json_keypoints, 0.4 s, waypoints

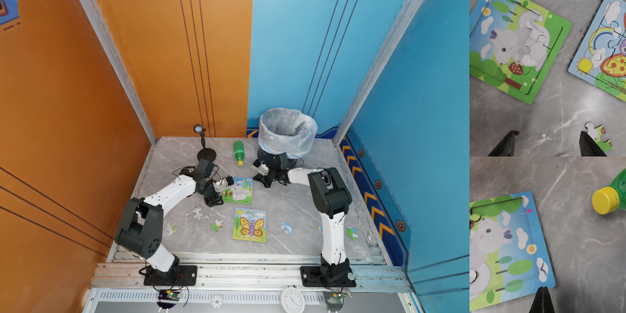R 441 -50 33, 25 75 -61, 93 -36 -6, 0. L 296 127 95, 14 -42 -90, -93 -36 3, 55. Camera -122 48 897, 64 1 -77, 1 -100 -1
{"right": {"points": [411.7, -139.9, 106.4, 431.8, -46.3, 33.4, 450.5, -53.4, 32.2]}, "left": {"points": [279.4, 177.7, 202.2, 260.8, 113.3, 95.8, 330.6, 140.1, 93.7]}}

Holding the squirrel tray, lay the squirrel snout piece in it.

{"right": {"points": [421.3, -139.2, 124.7, 439.7, -38.5, 61.3, 458.9, -44.1, 61.1]}, "left": {"points": [212.3, 180.2, 182.6, 212.0, 118.0, 73.3, 272.0, 163.2, 73.2]}}
